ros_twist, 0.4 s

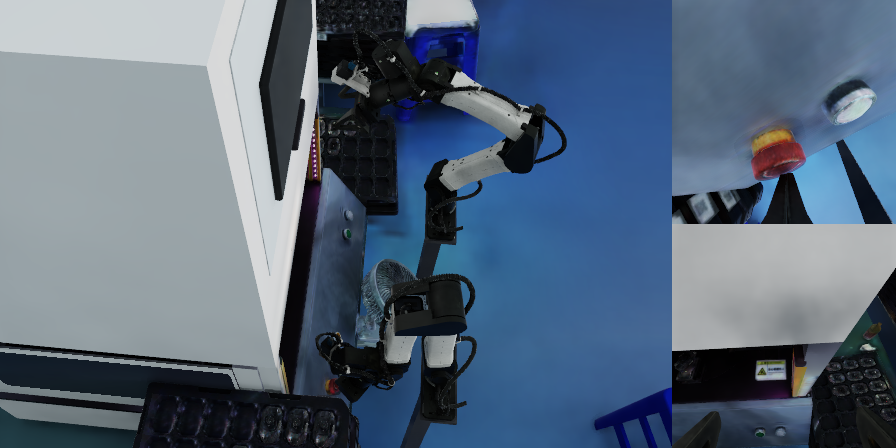R 272 -277 314, 83 0 -56, -2 -100 -3, 94. L 217 247 -68, 43 -1 -90, -52 -82 -25, 0. Camera 186 736 1431, 5 -53 -85, -100 -10 0

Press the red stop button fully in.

right_twist: {linear: {x: 0.000, y: 0.000, z: 0.000}, angular: {x: 0.00, y: 0.00, z: 0.00}}
right_gripper: {position: 0.094}
left_twist: {linear: {x: -0.001, y: 0.000, z: -0.005}, angular: {x: -0.01, y: 0.12, z: 0.00}}
left_gripper: {position: 0.000}
